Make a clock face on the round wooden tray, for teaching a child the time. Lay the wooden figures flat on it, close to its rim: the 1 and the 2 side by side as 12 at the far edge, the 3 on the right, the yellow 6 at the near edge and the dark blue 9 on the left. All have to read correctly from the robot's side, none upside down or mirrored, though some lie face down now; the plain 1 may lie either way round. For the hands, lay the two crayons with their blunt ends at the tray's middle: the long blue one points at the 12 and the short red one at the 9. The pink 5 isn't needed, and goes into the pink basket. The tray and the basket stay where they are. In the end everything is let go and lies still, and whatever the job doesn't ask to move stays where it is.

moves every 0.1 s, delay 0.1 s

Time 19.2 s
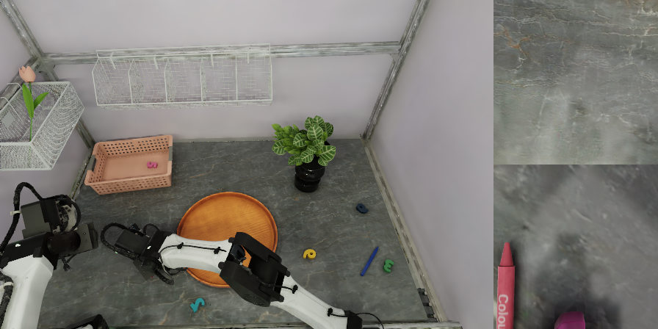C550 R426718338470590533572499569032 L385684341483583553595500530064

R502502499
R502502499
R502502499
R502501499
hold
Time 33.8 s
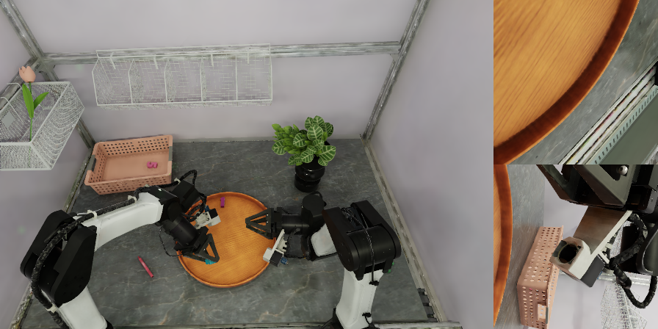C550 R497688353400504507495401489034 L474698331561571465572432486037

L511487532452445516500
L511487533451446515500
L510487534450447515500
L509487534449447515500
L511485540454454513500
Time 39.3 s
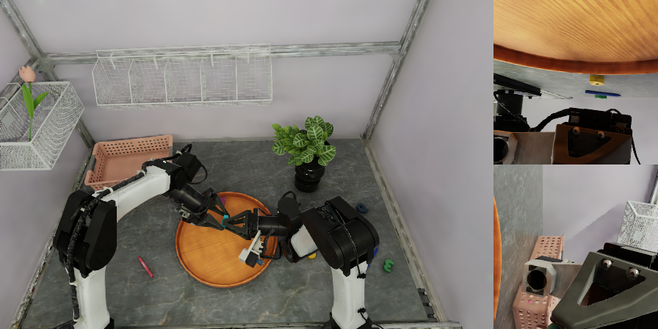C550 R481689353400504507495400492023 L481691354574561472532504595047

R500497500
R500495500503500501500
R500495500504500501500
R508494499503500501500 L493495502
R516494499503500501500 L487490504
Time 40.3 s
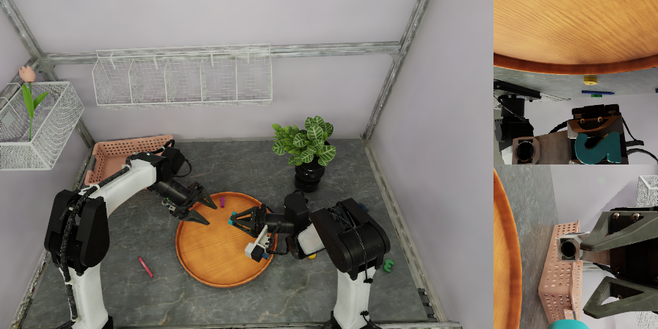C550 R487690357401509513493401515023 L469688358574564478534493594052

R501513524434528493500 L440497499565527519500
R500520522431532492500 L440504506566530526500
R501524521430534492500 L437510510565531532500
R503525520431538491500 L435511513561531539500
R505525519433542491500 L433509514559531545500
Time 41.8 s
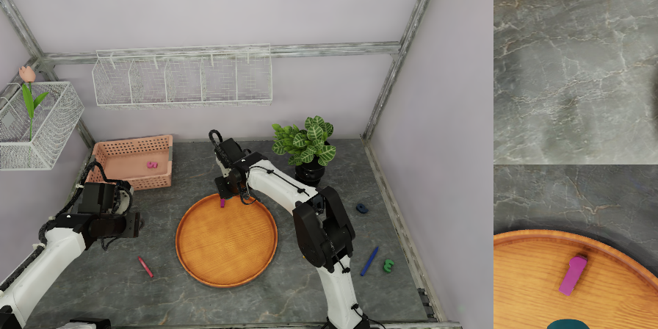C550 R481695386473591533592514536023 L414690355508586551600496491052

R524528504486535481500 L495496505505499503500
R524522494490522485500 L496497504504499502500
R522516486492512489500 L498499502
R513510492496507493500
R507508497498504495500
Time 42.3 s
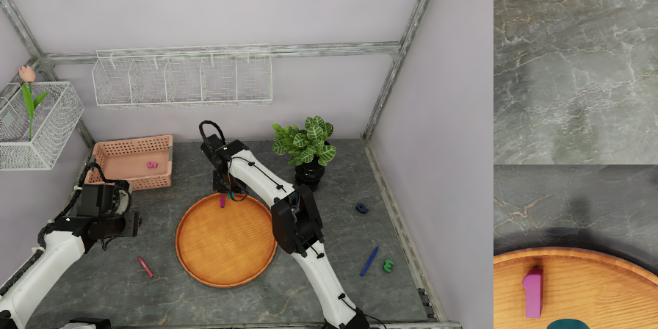C550 R484701389498597525600502501023 L413689357505583556600500491052

R505507499499503496500
R503507500499501497500
R502508500
R501507499
R500503499
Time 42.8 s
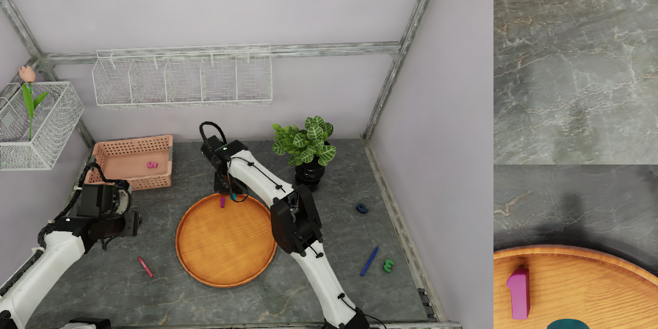C550 R486702389502597524600499498023 L412689357505583556600500491052

R499500500
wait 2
R497510502
R495520505
R495528506
R495532506
R497529504
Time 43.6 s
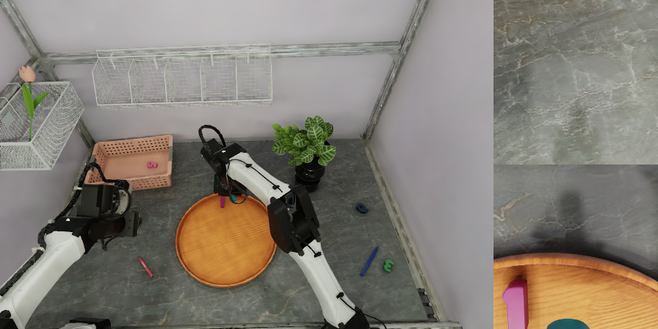C550 R485707390503597523600498498023 L412689357505583556600500491052

R496523505
R497518504
R497516504
R498513503
R498508502
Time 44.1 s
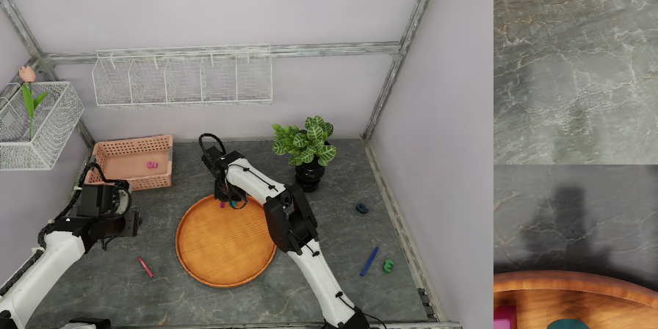C550 R485714390503597523600498498023 L412689357505583556600500491052

R499506502
R500505500
R500506500
R500505500
R500503500
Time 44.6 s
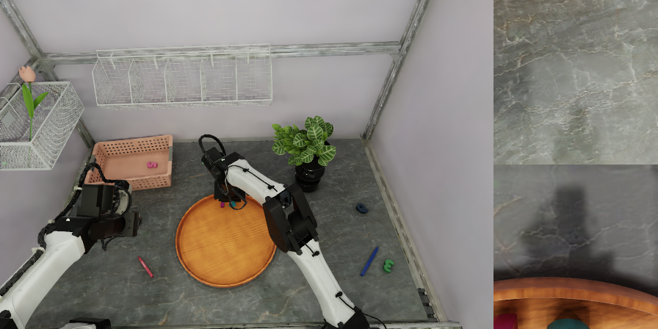C550 R485715391502597524600498498023 L412689357505583556600500492052

R500502500
R501502500
hold
hold
hold
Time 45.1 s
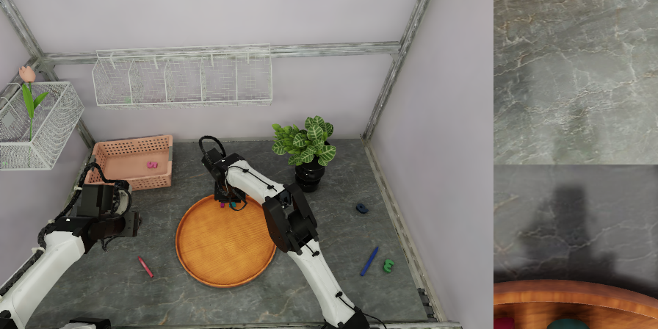C550 R485716391502597524600498499023 L412689357505583556600500492052

R500499500500500500514
R500499500500500500510
R500499500500500500505
hold
hold
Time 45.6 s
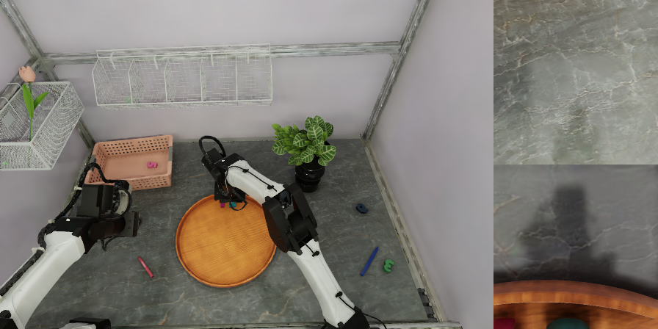C550 R485716391502597524600498499033 L412689357505583556600500492052

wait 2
R500485499
R500470499
R507453492
R514443486500501500500
R535454466497505499500
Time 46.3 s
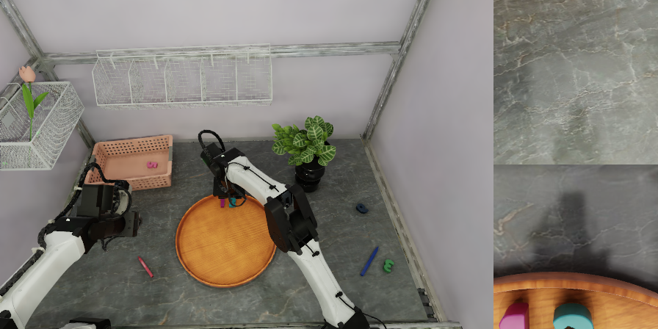C550 R484710391502597524600498499033 L412689357505583556600500492052

R552460453496509500500
R562470446496513502500
R562477452498517505500
R558486457499519507500
R554491456498519507500
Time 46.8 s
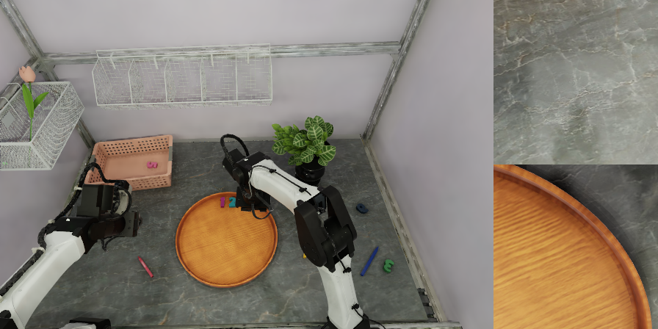C550 R507701370509599514599493488033 L412689357505583556600500492052

R553494454498519507500
R553494454498519507500
R553494454498518507500
R551495455498517506500
R545496459499512505500
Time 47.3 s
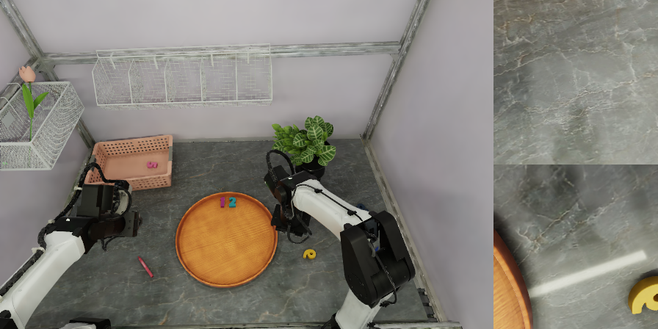C550 R532701350507600506594495466033 L412689357505583556600500492052

R540497462500508504500
R523497476501503504500
R510497487
R500497496
R498498497
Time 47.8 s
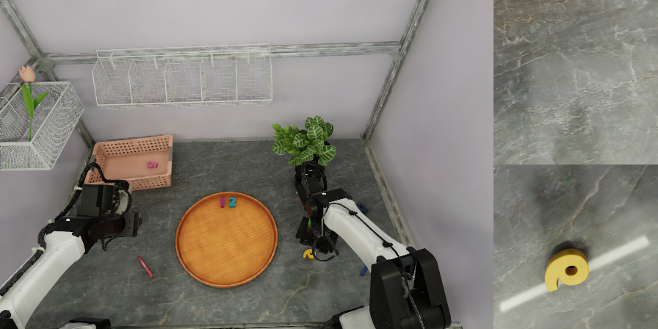C550 R545701340505600505590498456033 L412689357505583556600500492052

R498498497
R499498497
R499498497
R499498498
R499498498
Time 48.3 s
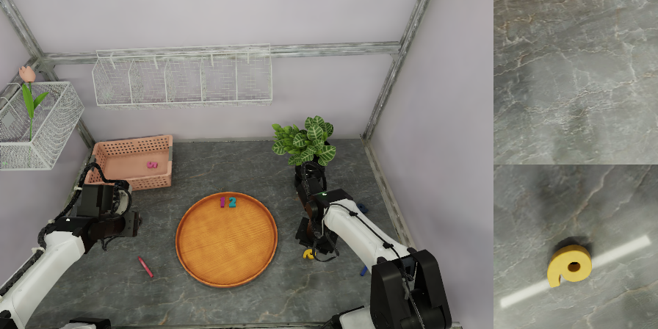C550 R545701339503600505590499457033 L412689357505583556600500492052

hold
hold
hold
hold
R501509502499500499537
R501519504499500499537
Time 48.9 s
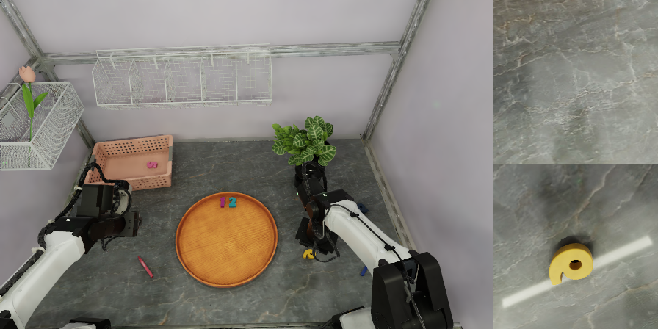C550 R545701339503600505590500457041 L412689357505583556600500492052

R501527507499500499520
R500531511
R500530513
R500527514503500501500
R500523513504500501500
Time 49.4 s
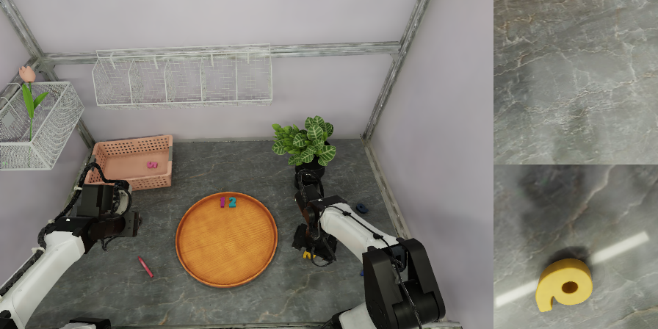C550 R545710338504600502590497457069 L412689357505583556600500492052

R499520512503499501500
R498518511503499500500
R499516510
R499512508
R500508507
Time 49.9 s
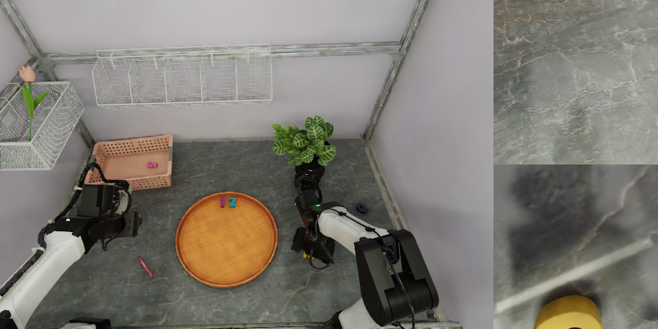C550 R545717340503600503590498457069 L412689357505583556600500492052

R500505506
R500504504
R500504503
R501504503
R501504502
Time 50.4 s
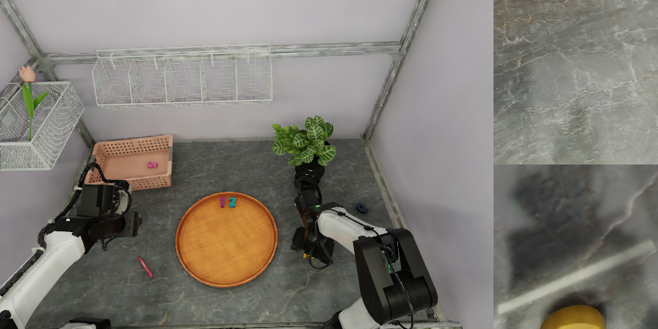C550 R545717341503600504590499457069 L412689357505583556600500492052

R501502502
hold
hold
hold
hold
R501500500500500500460
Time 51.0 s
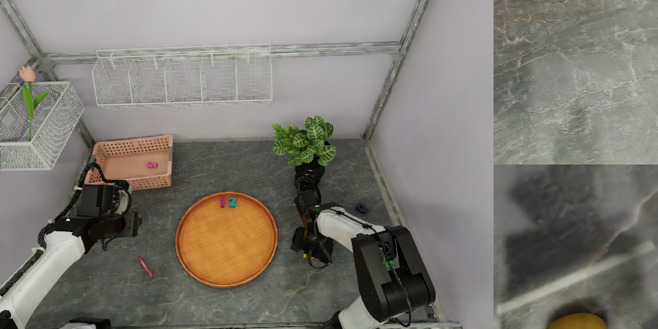C550 R545718341503600504591499458069 L412689357505583556600500492052

R501500500500500500460
R500500500500500500479
hold
hold
hold
R500500500500500500506
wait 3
R500483500 L517494501497499493500
R500467500 L534489501495497486500
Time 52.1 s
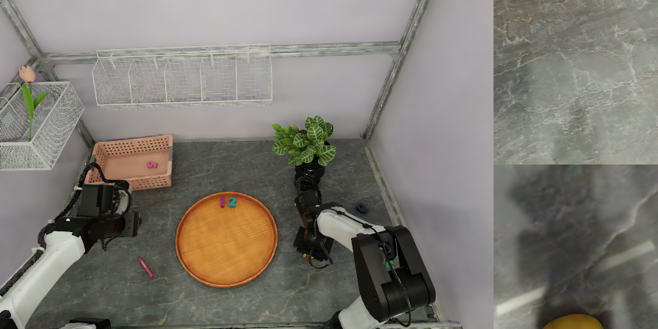C550 R545718341503600504591499458034 L413689357505583555600500492052

R489449504506489504500 L549485503487493471500
R477436507513477509500 L556483505480489458500
R468445505519462512500 L557484502471485451500
R462458503523451514500 L559485496464483448500
R459471503526445512500 L558483492458483450500
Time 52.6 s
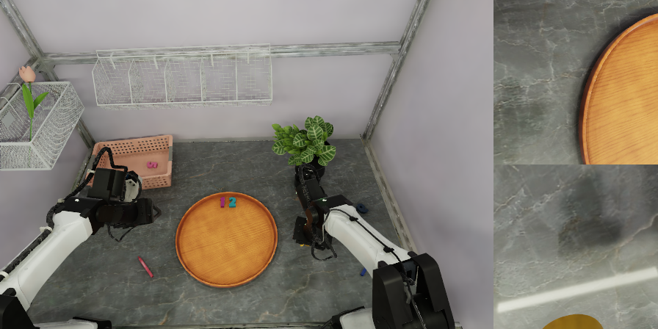C550 R540701344494598519597510479034 L430685359531585543593463505052

R458477505531442511500 L557480490454483451500
R454477510536440509500 L555476488450483454500
R452473514542440508500 L553474487446484456500
R450470517547441507500 L551471487443486460500
R450467517550442506500 L550469488440487463500
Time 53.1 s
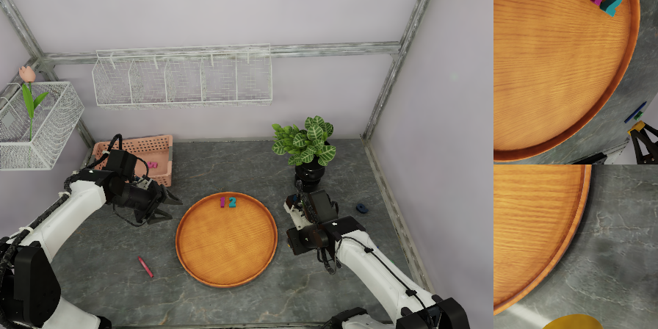C550 R529697344467587537587513547034 L448679359569571512557436551052

R450464517554445504500 L551467488447491470500
R449461517557446504500 L553465488454493475500
R449459515560448503500 L538472490468496483500
R450457514563450503500 L522481494479497489500
R451458513565453502500 L509490500487498493500
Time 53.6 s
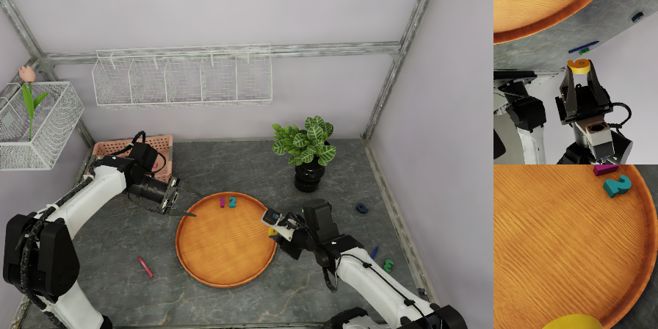C550 R515692348438562548542475587034 L465670356587548490534457584052

R452458510567455502500 L504495502492499495500
R453456508570458502500 L504496502494500496500
R453453506573460503500 L503496502495500496500
R452451505575464504500 L502497501496500497500
R451450503577466505500 L501498499497500498500
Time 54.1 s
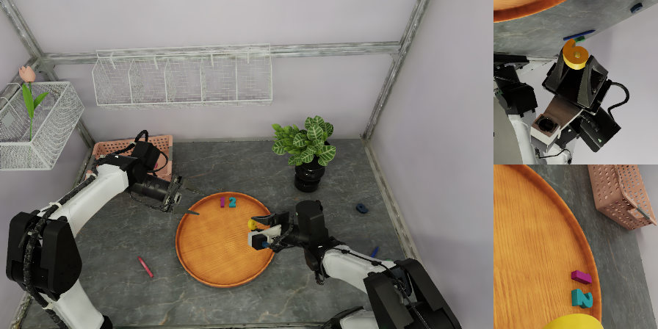C550 R500689353416533543500421562034 L467668356589544488531461587052

R449450502567473506500
R447446504558478507500
R462448502542486507500
R479460499528491506500
R494475496516495505500
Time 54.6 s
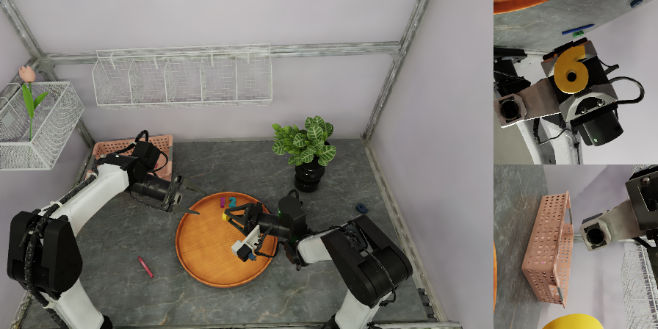C550 R483680356405509529492400504034 L467668356590542487530462588052

R496482496509496504500
R496485496507496503500
R497487496505496503500
R497488496504497503500
R497490498503498502500
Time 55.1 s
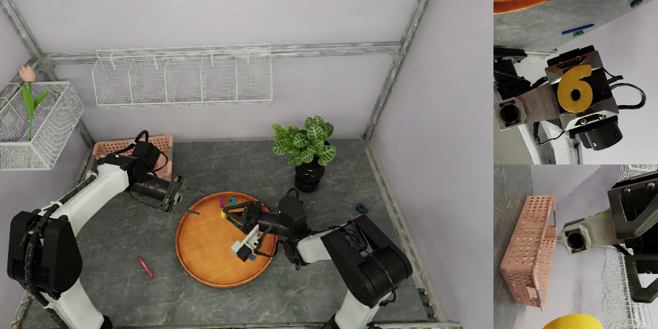C550 R482677355404504528494400496034 L467668356590542487530462588052

R498493499
R499495500
R500498500
R500498500
hold
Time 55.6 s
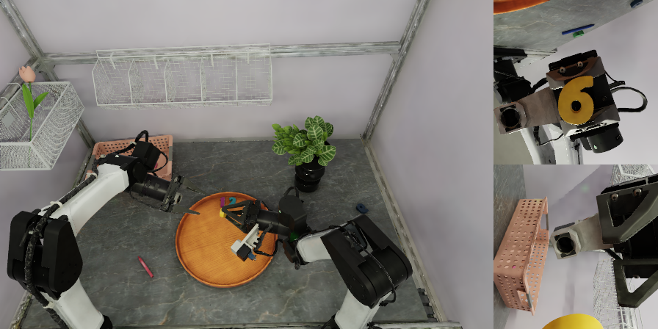C550 R482675355404502526496400493034 L467668356590542487530462588052

L510509500
L521517499502500500500
L528523498
L530523497502500500500
L526515501504499499500
R500502500 L522511504504498499500
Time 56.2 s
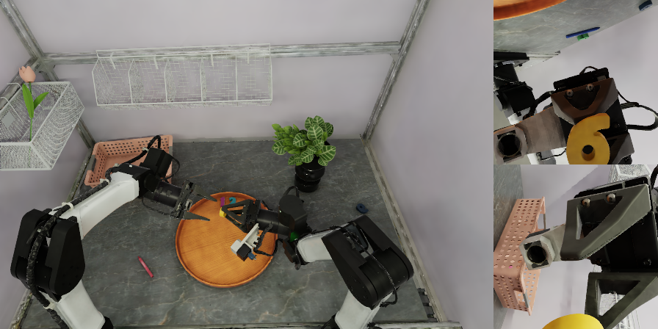C550 R482674355403502526496400492034 L475674354590542485531464588052

R500502500 L518509504503497500500
L517508502503498500500
L511507501
L506505501
L503505501
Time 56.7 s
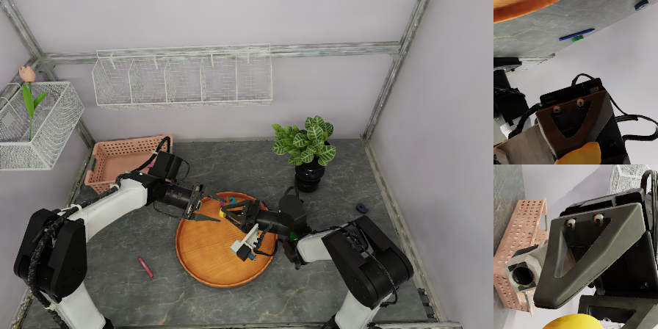C550 R481675355403502526496400493034 L481676355590541487530461587052

L502505500
L501505499
L501505498
L501504498
L501502499
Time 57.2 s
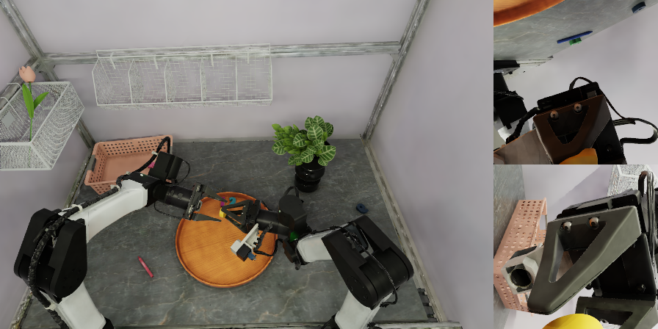C550 R481675355403502526496400493034 L481677356590541488529461587052

hold
hold
hold
hold
hold
L500499499500500500473
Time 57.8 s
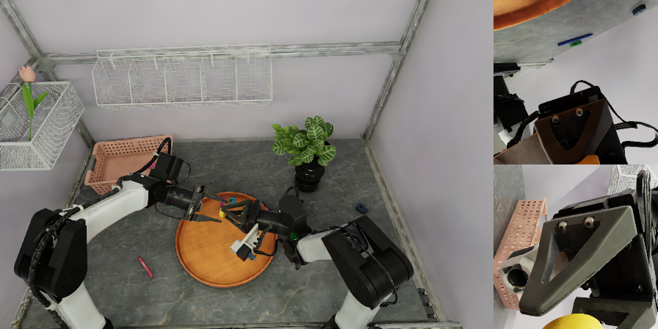C550 R481675355403502526496400493034 L481678356590542489529461587052

L500499499500500500473
L500499499500500500485
L500498500
L500498500
L500498500
L500498500
hold
L500498500
L500498500
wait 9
R500501500500500500515 L501498500500500500495
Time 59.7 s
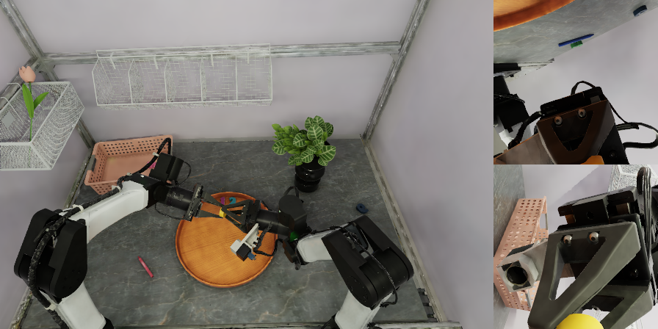C550 R481675355404502527496400493034 L481678355590542488529461587027

R500500500500500500515 L501498500500500500495
R500501500500500500510 L501498500501500500495
L501499501501500500507
hold
hold
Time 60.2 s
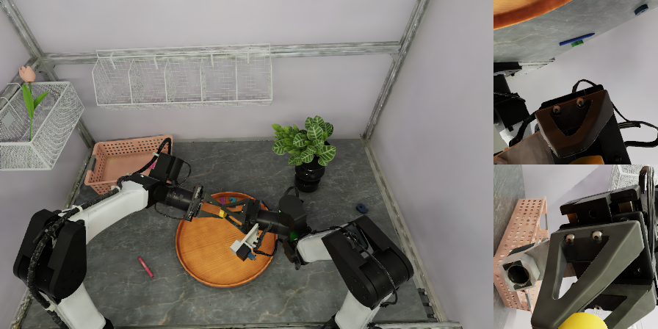C550 R481675355404502526496400493048 L481678355590542488530461587026

R509500498 L493497502
R517500496 L485494503
R532501496499501500500 L486505492503501506500
R544502499497502501500 L489517481507503510500
R555509511484511502500 L500537467518509525500
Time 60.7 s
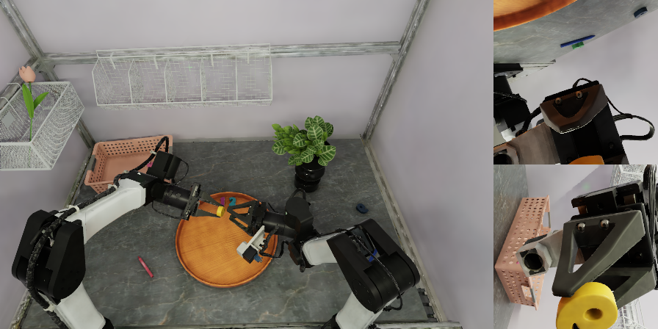C550 R488676354404503528495400495048 L479677355589545489530460587026

R561514520472519504500 L507556458525514539500
R560517528460529508500 L507563458533520549500
R558521532451535512500 L498565464538522553500
R559528533447542516500 L485560475543523554500
R563533534445546519500 L479552482545525553500
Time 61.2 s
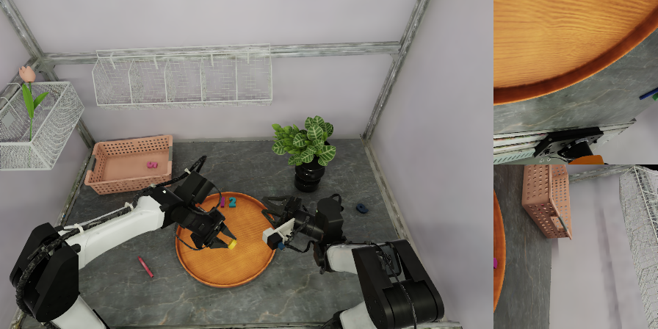C550 R511678363416510554507404528048 L487691337558581493568456558026

R570538530446551522500 L474543489547527551500
R573539527448554525500 L472538494548529551500
R576537521452556527500 L472542499542525545500
R578534517457558528500 L473546502536521540500
R580529511463561529500 L475546508525512528500
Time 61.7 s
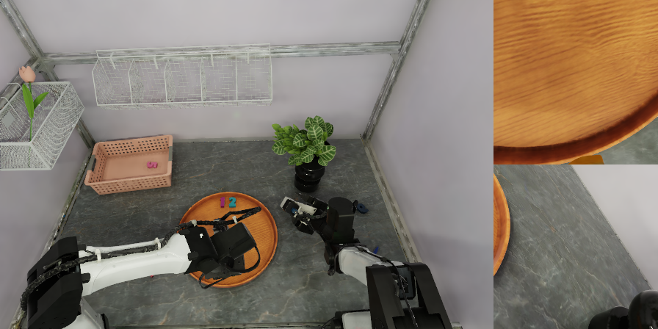C550 R535690373454535581557442558048 L486702326515595528598482506026

R580525506467563529500 L480540513516505518500
R580524498472566529500 L486530515510501510500
R581522493476568528500 L490526512507501507500
R582522488481567525500 L489522508505501507500
R584525484484566522500 L488519506503501507500
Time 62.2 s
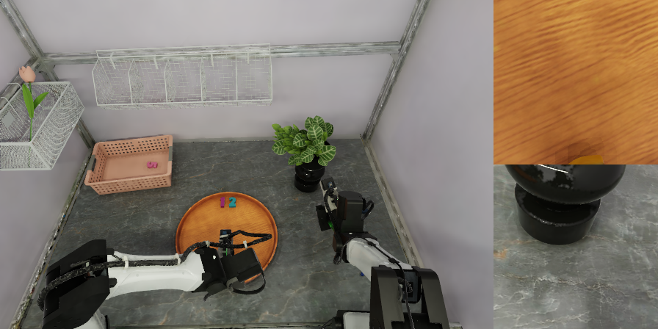C550 R563698374501559581598485510048 L484711327505591542600495497026

R579525487488551516500 L487516505503500508500
R573523492492537511500 L487516505502500508500
R548513497496521506500 L486516504502500508500
R525504501498511502500 L486516504502500508500
R506496504500504500500 L487513503501500507500
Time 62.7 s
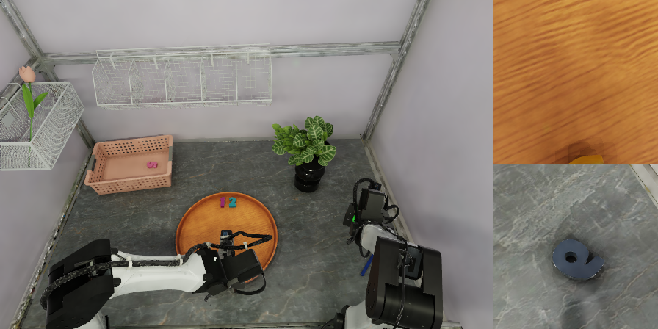C550 R590708370530573562590499457048 L484713327504590543600497497026

R503495505 L491508503501500505500
R503496504 L496502502
R504496504 L498501500
R504497504 L498501499
R502499502
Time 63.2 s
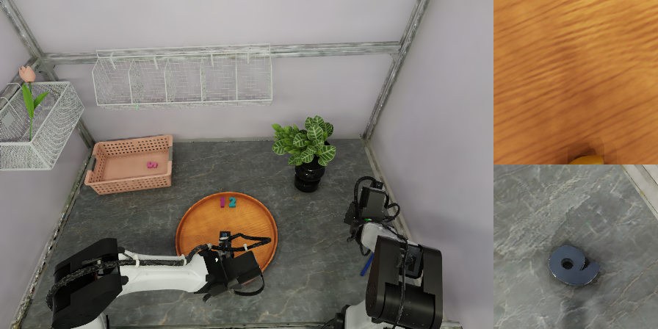C550 R590706371531572562589500455048 L481716328500590544600502497026

R501502499
R500502499
hold
hold
hold
